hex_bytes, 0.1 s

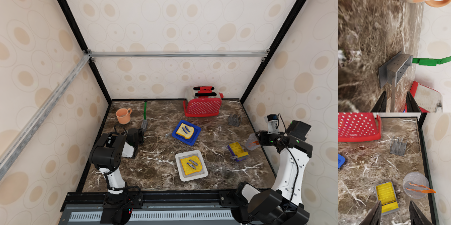R 480 637 384, 0 71 71, 100 0 0, 39. L -192 835 531, 10 45 89, 4 -89 45, 27. Camera 879, 0 77 64, 100 0 0

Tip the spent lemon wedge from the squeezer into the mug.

8008008008008008009237FB7CA7448427FD7FE9E8
